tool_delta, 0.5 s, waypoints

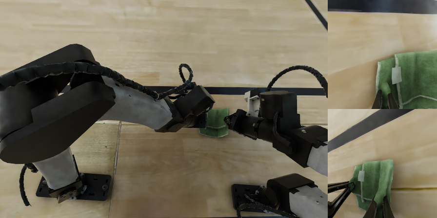R 241 511 243, -29 78 55, 88 45 -16, 9. L 145 541 263, 51 78 36, 86 -46 -22, 9. Camera 562, 4 88 48, 100 -4 0

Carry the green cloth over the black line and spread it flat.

R504491492500500500491 L519529466514501507491
